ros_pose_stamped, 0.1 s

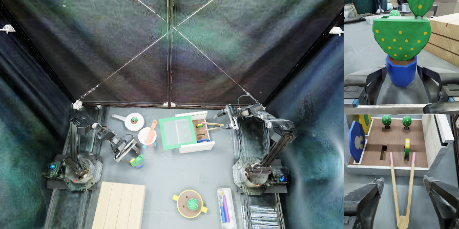R 290 -286 79, -16 86 -48, 98 20 3, 58. L 57 167 30, -64 -74 -20, -76 65 -1, 52. Camera -210 -10 1220, 43 -1 -90, 2 -100 2
right_pose: {position: {x: 0.2901, y: -0.2859, z: 0.0788}, orientation: {x: -0.538, y: -0.672, z: -0.332, w: 0.386}}
right_gripper: {position: 0.0580}
left_pose: {position: {x: 0.0570, y: 0.1666, z: 0.0303}, orientation: {x: 0.321, y: -0.705, z: 0.265, w: 0.574}}
left_gripper: {position: 0.0517}

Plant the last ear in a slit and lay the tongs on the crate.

right_pose: {position: {x: 0.2883, y: -0.2939, z: 0.0654}, orientation: {x: -0.551, y: -0.656, z: -0.330, w: 0.396}}
right_gripper: {position: 0.0592}
left_pose: {position: {x: 0.0572, y: 0.1663, z: 0.0305}, orientation: {x: 0.321, y: -0.705, z: 0.265, w: 0.574}}
left_gripper: {position: 0.0403}
